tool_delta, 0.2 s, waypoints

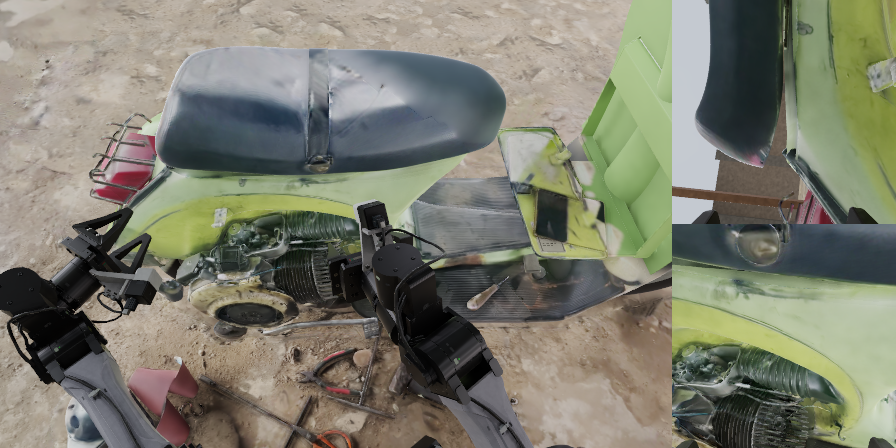R 51 600 389, -30 36 88, 95 -1 32, 82. L -302 612 416, 54 -3 84, 11 99 -4, 64. Camera 965, 2 82 58, 100 -3 0

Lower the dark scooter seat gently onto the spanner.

done
